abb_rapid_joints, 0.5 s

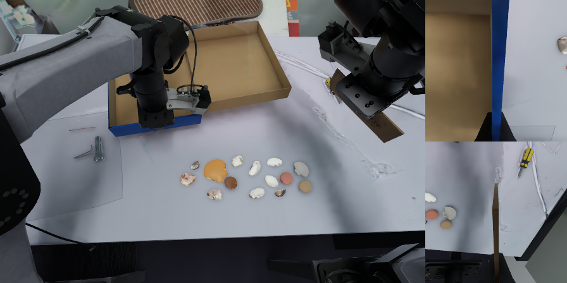R joints 20 92 94 -89 23 -8, 289 -268 217, 18 -33 -93, 44 -82 37, 3. L joints -30 122 102 -72 1 52, 347 106 65, -4 2 -100, -99 -13 3, 7. Camera 67 23 560, 42 -6 -91, -7 -100 4
T_ROB_R: MoveAbsJ [20.3,91.9,94.3,-88.9,22.6,-8.5], vmax, fine, tool0;
T_ROB_R: g_MoveTo 3.0;
T_ROB_L: MoveAbsJ [-30.4,122.2,102.1,-71.6,1.0,51.6], vmax, fine, tool0;
T_ROB_L: g_MoveTo 6.6;

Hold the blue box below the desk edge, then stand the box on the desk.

T_ROB_R: g_MoveTo 0.0;
T_ROB_L: MoveAbsJ [-30.3,122.1,102.7,-70.7,0.8,51.6], vmax, fine, tool0;
T_ROB_L: g_MoveTo 0.0;
